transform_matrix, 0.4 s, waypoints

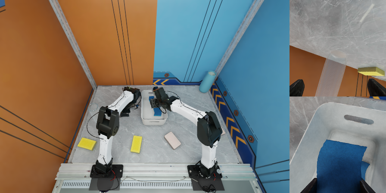R 442 -5 139, 59 30 -75, 34 -93 -11, 55. L 376 259 121, 7 61 -79, -93 -25 -28, 94. Camera -113 56 881, 64 1 -77, 1 -100 -1
right matrix: 0.730 0.344 0.590 0.442 0.195 -0.933 0.302 -0.005 0.655 -0.106 -0.748 0.139; gripper: 0.055
left matrix: 0.372 -0.925 0.071 0.376 -0.750 -0.255 0.610 0.259 -0.546 -0.280 -0.789 0.121; gripper: 0.094

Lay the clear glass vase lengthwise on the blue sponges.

right matrix: 0.689 0.368 0.624 0.445 0.185 -0.922 0.340 0.006 0.700 -0.119 -0.704 0.157; gripper: 0.036
left matrix: 0.119 -0.991 0.069 0.360 -0.599 -0.017 0.800 0.313 -0.792 -0.136 -0.596 0.125
